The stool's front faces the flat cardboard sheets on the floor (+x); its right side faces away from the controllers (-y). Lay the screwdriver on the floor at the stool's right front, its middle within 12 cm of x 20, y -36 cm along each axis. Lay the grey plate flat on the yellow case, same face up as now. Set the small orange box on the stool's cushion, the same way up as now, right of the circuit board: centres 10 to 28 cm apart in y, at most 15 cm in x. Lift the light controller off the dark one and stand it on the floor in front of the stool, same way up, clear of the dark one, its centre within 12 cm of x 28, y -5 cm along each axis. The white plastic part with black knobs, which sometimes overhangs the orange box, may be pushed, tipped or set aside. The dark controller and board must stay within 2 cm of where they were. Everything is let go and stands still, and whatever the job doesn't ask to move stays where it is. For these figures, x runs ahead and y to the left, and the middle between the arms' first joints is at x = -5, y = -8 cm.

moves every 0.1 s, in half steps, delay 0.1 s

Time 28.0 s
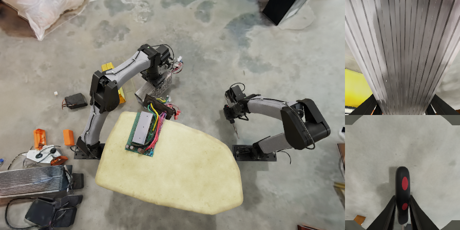C573 R574736321500599512598497521028 L472718357498600494575498434066

R476512546523496514490 L506512523510496495490
R479496542521496514490 L504476520515496493490
R481486537517496511490 L508458523517496491490
R484482531515496511490 L508450525517496491490
R484482529513496509490 L508450525517496491490
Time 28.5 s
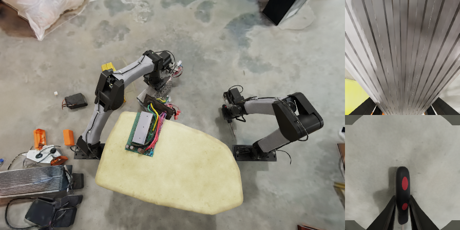C573 R573740323498599516598498522028 L471726357495600491575498434065

R486482527511496509490 L508450525517496491490
R486482523511496509490 L508450525517496491490
R488482521509498509490 L508452525517496491490
R488484519509498507490 L506452523517496491490
R493484515508498505490 L506452521515498491490
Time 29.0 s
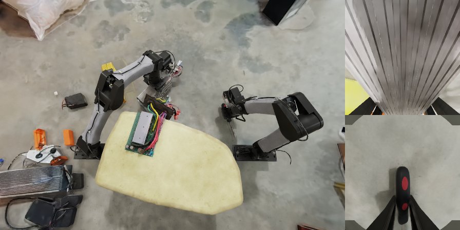C573 R572739325496598518597500523028 L471726357495600493576499435065

R493486511506500502490 L509454519513500491490
R495490508 L509456517511502493490
R498494506 L505462508506502494490
R500498502 L502472498
R500498502 L501484492
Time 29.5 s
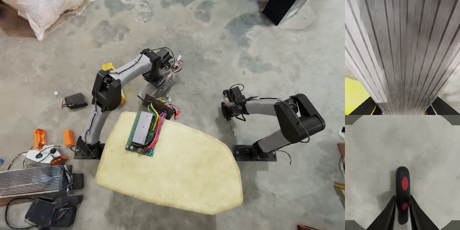C573 R572738326494598521597501523028 L472721361500600500577500436065

R498498504 L499492490
R500498502 L499496490
R500498502 L499496492
R500498504 L502496494
R500498504 L504498498
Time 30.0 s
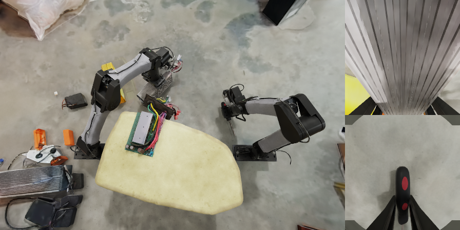C573 R572738326494598521597501523028 L471721360499600498576500436065

R500498502 L506498502
R500498500 L504500502
hold
L500504500
L500504500
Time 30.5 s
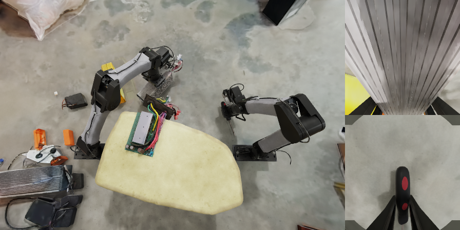C573 R571738327494597522597501523028 L472720361499600499576500435065

L500504500
L500504500
L500504500
L500510500
L500516500
R500506500 L500520500
R500512500 L500526500
R500518500 L500532498
R500524496 L500538500
R500530498 L500542498
R502536496 L498546498
R502538494 L496550496
R502538494 L496550496
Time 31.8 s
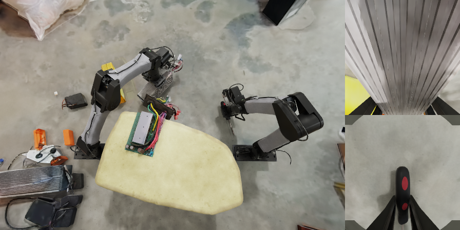C573 R571739327494597522597501523028 L472721361500600500576500435065

R503532492 L496548496
R505528488 L496542496
R505524486 L496538498
R507524485 L496538496
R507524483496498500527 L496536496498500504528
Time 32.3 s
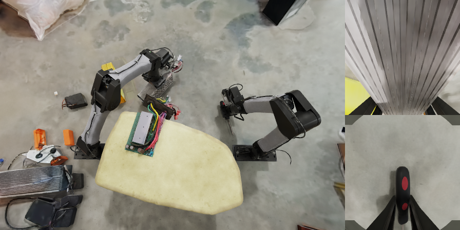C573 R570740329493597523597501523028 L472723361500600500576500435065

R507526483496498498527 L496536496498500504528
R507522483496498498523 L496534496496500504524
R505516486 L492546493494500506500
R502506494 L489558487489500507500
L487556485489500509500
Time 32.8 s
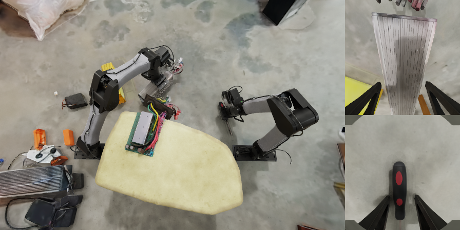C573 R571743327494597522597501523054 L473720362503600504576500435092

R502474498 L487524485489500509500
R502446496 L489490487491500509500
R512400497 L489444491494500506500
R520360500 L488406495494498506500
R532342503498500500505 L453400508494490506500
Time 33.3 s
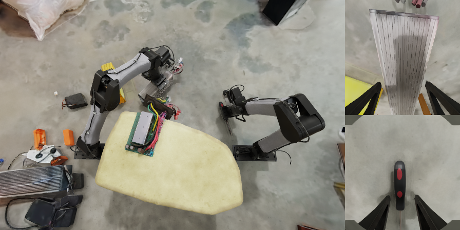C573 R572733327493597524597501523054 L474716363503600503576500435092

R545346490492500497505 L416408517491482507500
R544382473486498495500 L359450529485472511500
R535414461482494495500 L328464543487464509500
R521452460482494497500 L318468542492460505500
R510470469486494499500 L319464532494462502500
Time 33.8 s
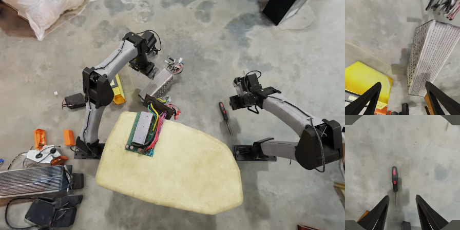C573 R578712329495597525598500521058 L451708374500600500587500451092

R504476478492496501500 L330460519498464500500
R501474490 L336458517502464498500
R500472498 L335462507504464498500
R498472500 L335466505506464498500
R498474502 L336468493506464498500
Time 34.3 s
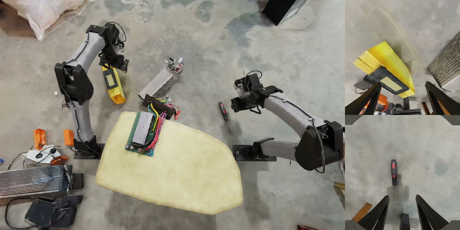C573 R579711327495598521597500522058 L414706377499600496598500479092

R498484500 L337468487508462499500
R500494498 L340468473508462501500
L340468465508462501500
L343468452508462501500
L346470442506462500500
